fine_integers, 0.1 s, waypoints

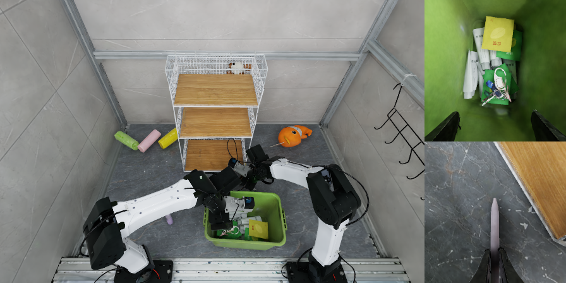R 350 -64 33, 20 42 -89, 87 -50 -4, 9. L 150 11 153, -1 -36 -93, -100 -1 1, 80. Camera -129 59 883, 65 1 -76, 1 -100 0
34999,-6410,3276,-24363,-13945,-5655,910,14952,1133,15336,20273,-20084,3625,7992

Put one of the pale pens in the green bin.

36145,-5632,5121,-24051,-13908,-6765,0,14925,1118,15380,20232,-20085,3618,7992
